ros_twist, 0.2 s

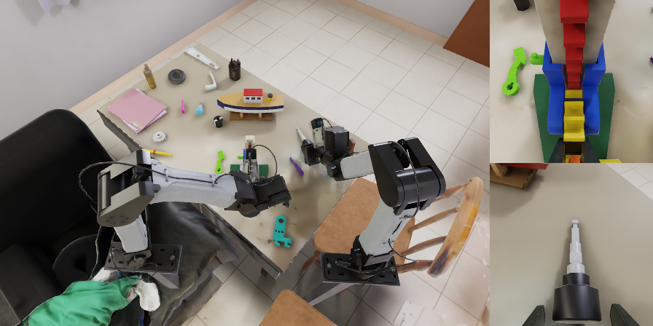R 402 -195 32, 74 26 -63, 34 -94 1, 53. L 221 13 100, 74 3 -67, 3 -100 -1, 14. Camera -189 0 857, 53 3 -85, 5 -100 -1

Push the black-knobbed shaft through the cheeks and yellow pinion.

right_twist: {linear: {x: 0.021, y: 0.006, z: -0.019}, angular: {x: 0.00, y: 0.00, z: 0.00}}
right_gripper: {position: 0.055}
left_twist: {linear: {x: 0.000, y: 0.000, z: 0.000}, angular: {x: 0.00, y: 0.00, z: 0.00}}
left_gripper: {position: 0.000}
